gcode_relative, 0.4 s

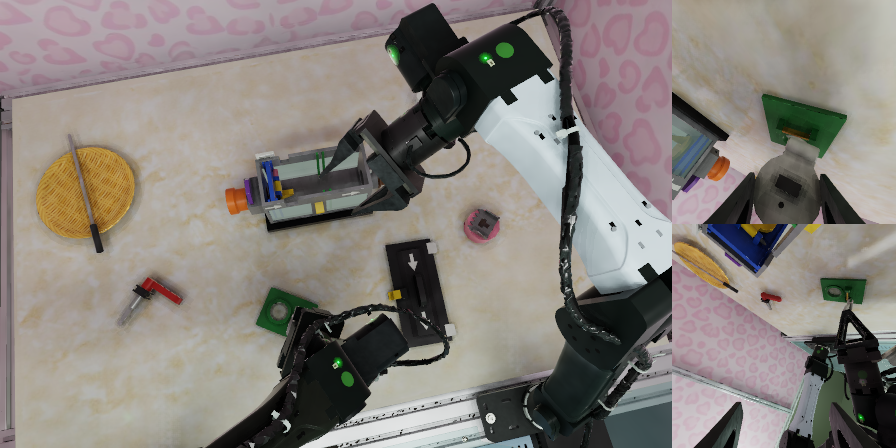R 342 -48 253, -17 76 -63, -76 -51 -41, 61. L 203 52 64, 48 22 -85, -80 50 -32, 45. Camera 156 3 767, 27 -6 -96, -21 -98 0

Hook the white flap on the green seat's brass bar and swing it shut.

T1 G91 G1 X-15.4 Y0.7 Z-29.7 A-4.8 B14.3 C-1.5 S61.5
T2 G91 G1 X-0.6 Y1.1 Z0.4 A0.0 B0.2 C-0.1 S33.4
